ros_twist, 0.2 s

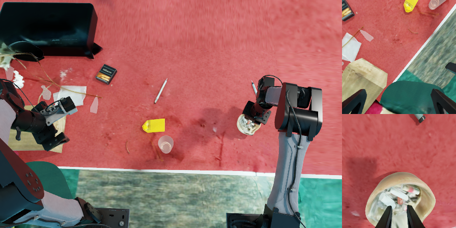R 424 -317 69, 0 -1 -100, -46 -89 1, 23. L 271 384 348, 16 -22 -96, -80 -60 1, 91. Camera 50 21 1105, 35 1 -94, 4 -100 0

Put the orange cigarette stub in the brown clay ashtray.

right_twist: {linear: {x: 0.010, y: -0.001, z: 0.081}, angular: {x: -0.01, y: -0.01, z: 0.00}}
right_gripper: {position: 0.023}
left_twist: {linear: {x: 0.000, y: 0.000, z: 0.000}, angular: {x: 0.00, y: 0.00, z: 0.00}}
left_gripper: {position: 0.092}
